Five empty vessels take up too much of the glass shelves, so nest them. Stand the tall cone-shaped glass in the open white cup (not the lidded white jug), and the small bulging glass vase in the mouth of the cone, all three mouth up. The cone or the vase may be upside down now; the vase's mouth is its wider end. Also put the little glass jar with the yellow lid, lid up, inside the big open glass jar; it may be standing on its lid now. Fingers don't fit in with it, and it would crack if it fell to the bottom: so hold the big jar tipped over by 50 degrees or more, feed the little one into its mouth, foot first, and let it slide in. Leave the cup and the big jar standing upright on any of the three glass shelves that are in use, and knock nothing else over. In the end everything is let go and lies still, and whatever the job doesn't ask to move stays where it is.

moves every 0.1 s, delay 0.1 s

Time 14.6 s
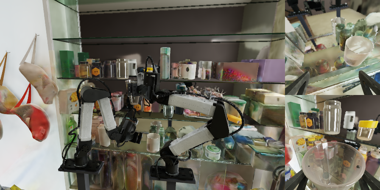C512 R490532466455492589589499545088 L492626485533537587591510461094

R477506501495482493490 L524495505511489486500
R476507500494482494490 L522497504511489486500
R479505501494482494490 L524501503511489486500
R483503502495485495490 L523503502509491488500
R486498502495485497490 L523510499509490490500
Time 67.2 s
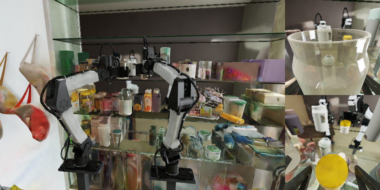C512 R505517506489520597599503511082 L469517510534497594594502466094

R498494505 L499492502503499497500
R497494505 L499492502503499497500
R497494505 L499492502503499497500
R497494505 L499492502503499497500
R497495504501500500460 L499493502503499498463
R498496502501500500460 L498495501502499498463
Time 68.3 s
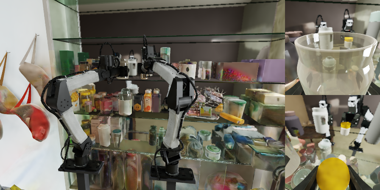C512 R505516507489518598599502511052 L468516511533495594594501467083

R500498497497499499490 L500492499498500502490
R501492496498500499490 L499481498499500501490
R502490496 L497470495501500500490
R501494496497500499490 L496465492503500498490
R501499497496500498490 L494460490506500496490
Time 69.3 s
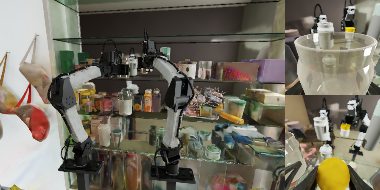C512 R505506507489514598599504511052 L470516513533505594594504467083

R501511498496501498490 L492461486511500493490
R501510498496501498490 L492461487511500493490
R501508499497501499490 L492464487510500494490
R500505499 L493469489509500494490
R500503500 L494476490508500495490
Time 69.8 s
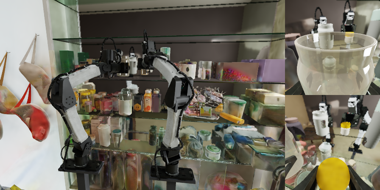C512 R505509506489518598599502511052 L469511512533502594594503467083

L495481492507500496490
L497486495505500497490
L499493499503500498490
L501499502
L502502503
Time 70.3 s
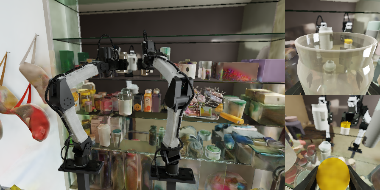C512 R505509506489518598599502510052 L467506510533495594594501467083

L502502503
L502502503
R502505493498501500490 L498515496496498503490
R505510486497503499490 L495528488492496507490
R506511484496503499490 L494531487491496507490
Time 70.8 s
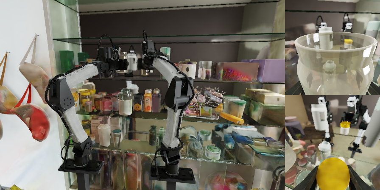C512 R505510506490519598600502510052 L468506509533495594594501467083

R510508476497503499490 L489529476490496506490
R513501469498503500490 L484524468491496504490
R513499468499503500490 L485521469492496503490
R512498466 L489519464493500501490
R511503467498501500490 L494520464493503499490
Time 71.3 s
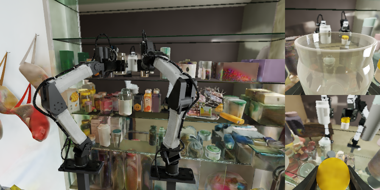C512 R506511497492521597600502508052 L464506495533497594594501467083

R509507466497500499490 L500525462492507498490
R509507474497500499490 L502528475491506500490
R504509469495495501490 L509538480488509500490
R499512464493491502490 L517547483486513499490
R498513467493491502490 L521550488486513501490
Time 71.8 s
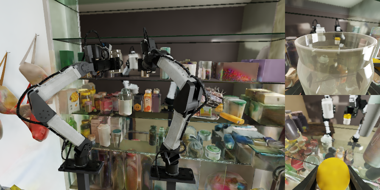C512 R506511487489523597599503511052 L462505481541492591590493458083

R501518471490491503490 L526551484486517499490
R503523477488491504490 L528547480487520495490
R500529479485490504490 L530549475486523493490
R498530479484488505490 L531547473486525491490
R497524483487490504490 L526534480489519493490
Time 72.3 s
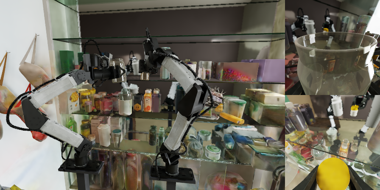C512 R505517477477533592597510520052 L469521471561500579577480440083

R496523483487490505490 L526532481488519492490
R494523483486489505490 L527532479488520491490
R496520485488491504490 L523529483490517492490
R495522485487491504490 L524533480489518492490
R493523486486490505490 L525532478488520492490
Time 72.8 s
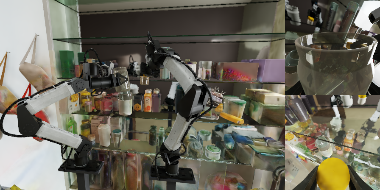C512 R504523474469543585595518525052 L475532463576503565562466429083

R495520488488492505490 L522526481490517492490
R494522488486491505490 L522528479489519493490
R492524488485490505490 L523530476488520492490
R493521490487491504490 L520525479490517493490
R491523489486490503490 L519529477488518493490
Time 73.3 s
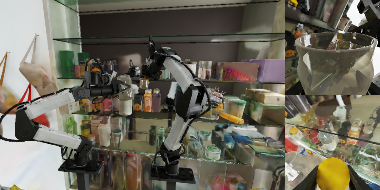C512 R504529472462552577592527528052 L481543455588504548544452424083

R490526489485489503490 L520529475487520493490
R492523490487491503490 L516524479489517493490
R491524488486490503490 L517527475488519494490
R490524487486489503490 L517529472487521493490
R492521488487490502490 L514524476489518494490
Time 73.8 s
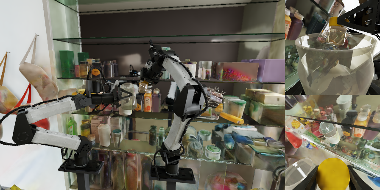C512 R502535470455559567589534530052 L486552447595502530525439425083

R492522488486490503490 L513527473488519495490
R492522486485489504490 L513528471487520495490
R493519487488490504490 L510523475489517495490
R492519487487490505490 L509529475488518498490
R491517486487490507490 L508532475487517499490
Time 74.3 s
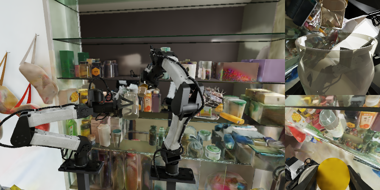C512 R500541468449566556586541530052 L489562438599501510507428431083

R492515488488491506490 L507530478489515499490
R490513491489493509490 L505530478489515500490
R487510494489494512490 L504527480490514500490
R484515492489494512490 L502520484492511499490
R482515491490494512490 L501516487494509500490
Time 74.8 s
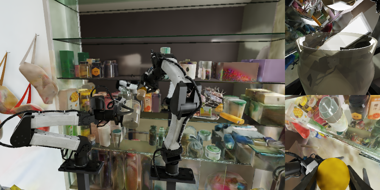C512 R498546467442568545582551527052 L490570431600499495496421439083

R483511492493494510490 L501512491496506500490
R486506492497495509490 L501510493497504501490
R487501492500496507490 L501512496497503502490
R488502491500496506490 L501514497497503503490
R489501492501496505490 L502516499496502504490
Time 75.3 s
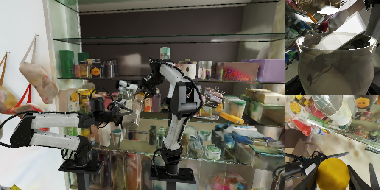C512 R495553466439569538579557523052 L490569429599495490490421440083

R492499494501497505490 L502517499496501504490
R493500494501497504490 L502516500496501505490
R494500493501497504490 L502512501497500504490
R493501491501496503490 L501507501498500503490
R494500491501496503490 L501505501
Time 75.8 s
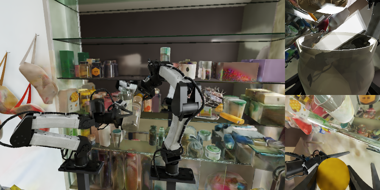C512 R493556465438570536578558523052 L490572429599497489491419442083

R495498493502497503490 L500504501
R497497495502498503490 L500504501
R498496496502498503490 L500504500
R498496496502498503490 L501504500
R498496496502498503490 L500503500
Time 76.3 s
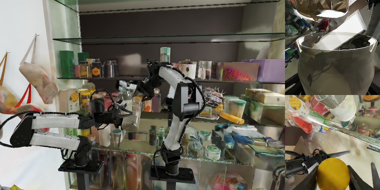C512 R492556464437569536578558524052 L490572429599497489491419442083

R498496496502498503490 L500503501
R498497497501498503490
R498498498
R498499499
hold
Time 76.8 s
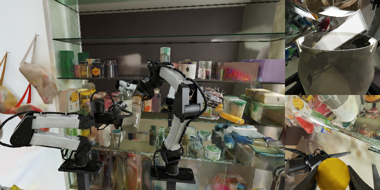C512 R492555463435567536576559526052 L490573429599499489493418443083

hold
hold
hold
hold
R500504498500502500490
R499507496501503500490
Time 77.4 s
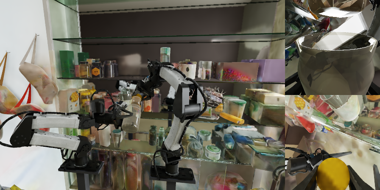C512 R491555463434567535575560527052 L490573429599499489493418443083

R499511489500503500490
R499511484500503500490
R500511483500503499490
R501511486499503498490
R501509490499503498490
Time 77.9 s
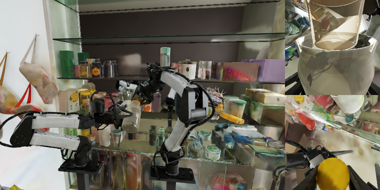C512 R490560455433566533574561527052 L490573429599499489493418443083

R502507496499503497490
R502506496499503497490
R503506496499503497490
R503507494498502497490
R504507494498502497490
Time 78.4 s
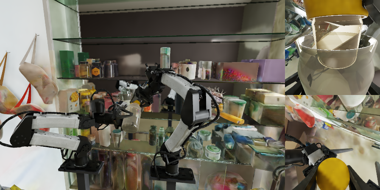C512 R489562452433568531574561527052 L490573429599499489493418443083

R504507495498502497490
R503507494497501497490
R501506493498501497490
R502505494498501497490
R503505496498502497490
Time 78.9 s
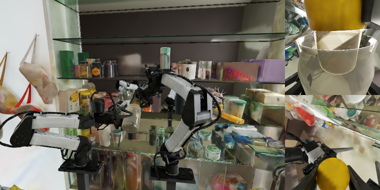C512 R488563450432568528574561529052 L490573429599499489493418443083

R505504499498503497490
R505504499498503497490
R505504499498503497490
R505505499498503497490
R505504499498503497490
R504504498499502498490
R503503498
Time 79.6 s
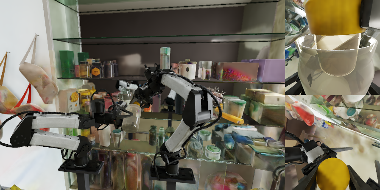C512 R489564450434569530575561527053 L490573429599499489493418443083

R502502498
R501502498
R500502499
hold
hold
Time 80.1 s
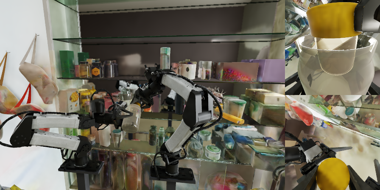C512 R490564450435570530576560526053 L490573429599499489493418443083

hold
hold
R499499500500500500515
R499499500500500500515
R500499500500500500512
hold
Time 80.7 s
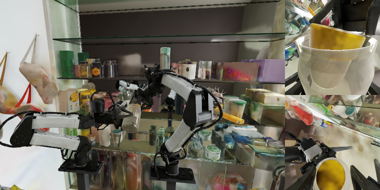C512 R489564449434570529576560526066 L490573429599499489493418443083

hold
hold
hold
hold
hold
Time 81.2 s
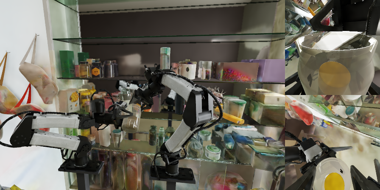C512 R489564449434570529576560526066 L490573429599499489493418443083

hold
hold
R502495498499498500500 L500493506504496500490
R504491495499496500500 L500487512507491501490
R507486495499495500500 L499482515508489501490
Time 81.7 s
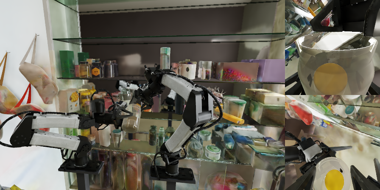C512 R491564449435571529576560525066 L490573429599499490493419441083

R508483494499494500500 L498479518508487502490
R509482493499494501500 L498480518508487502490
R510484492498494500500 L497482518508487503490
R510484491497494501500 L496483520508486503490
R510484490497493501500 L495482521509485503490
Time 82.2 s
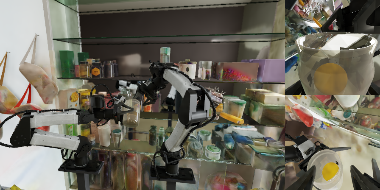C512 R496556450436570532577559526066 L490567434600501502502425434083

R510483491499494502500 L494481523509484504490
R510482491500495502500 L494481525510482506490
R511479491503499503500 L491476528512480506490
R513477492506502503500 L487471530514479506490
R506490495503501503500 L484467530515478506490
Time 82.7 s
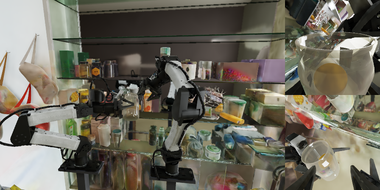C512 R502549451437569536578558524066 L488560442598505520518434427083

R499504497499499502500 L482464529516477507490
R494508497497497502500 L485474522512482505490
R493512498495496501500 L483472523512482506490
R491510497495495501500 L482472523513481507490
R492508498496495501500 L485478519510484507490
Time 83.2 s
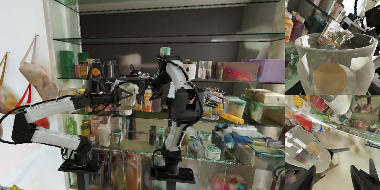C512 R503550450438570536578558522066 L484549450591505541537447424083

R493507499496496501500 L481472520512483506490
R495505499497497501500 L478469521512481507490
R495504499497497501500 L482475517510485506490
R495504498498498501500 L479467518511483505490
R496504498498498501500 L477467518512481507490
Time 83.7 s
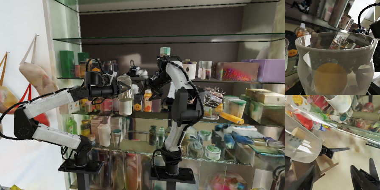C512 R503550450437570535578558523066 L479539457582504557553460426083

R496504499498498501500 L481475515509484507490
R498502501 L479471516510483507490
R498500500 L476470518511481509490
R498500500 L473465522512478510490
L471461524512477510490
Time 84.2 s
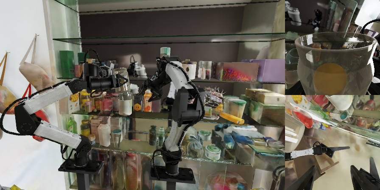C512 R502551449437570533578559523066 L473527463570502572570474433083

L475472519509481508490
L475473519509481509490
L474474521509479511490
L478479518507483510490
L480473518507483508490
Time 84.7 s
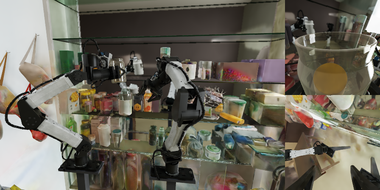C512 R502551449436570532577560523066 L467515471553497585584488447083

L482471518507483508490
L485474514506486507490
L489468514508490503490
L497467515508494502490
L500467513508496500490
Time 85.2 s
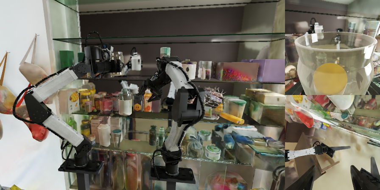C512 R502551449436570532577560523066 L464506478541495591591498459083

L503470521508498499490
L505476528508498498490
L504480528507498498490
L509482530506500497490
L512481530506503496490
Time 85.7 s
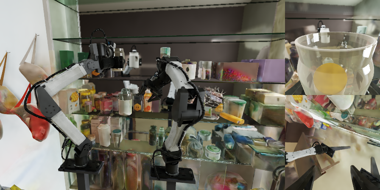C512 R502551449436570532577560523066 L465502490533493594594502467083

L510478524507504495490
L508481527507502494490
L509484527507503494490
L508483524507502494490
L507491525506502494490
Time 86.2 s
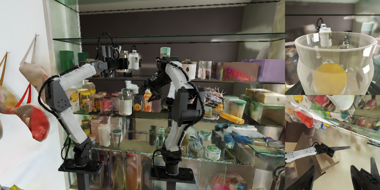C512 R502551449436570532577559524066 L470505505533494594595503468083

L507497523505502495490
L504497519506501494490
L501501511506501494490
L499507503505501494490
L500512500503502495490
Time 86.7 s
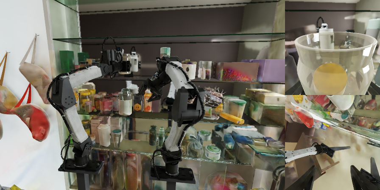C512 R502551449436570532577559524066 L472510513532493594595503468083

L499510497503502496490
L497500494504502495490
L496494492504501494490
L496497492503501496490
L497500492501501496490
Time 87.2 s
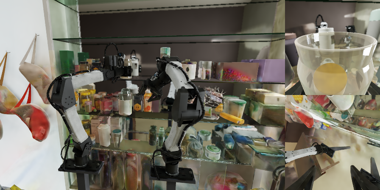C512 R502551449436570532577559524066 L473516515533494594595503468083

L497503492500501497490
L498506493
L498509493499501498490
L498510494
L497510495497501499490
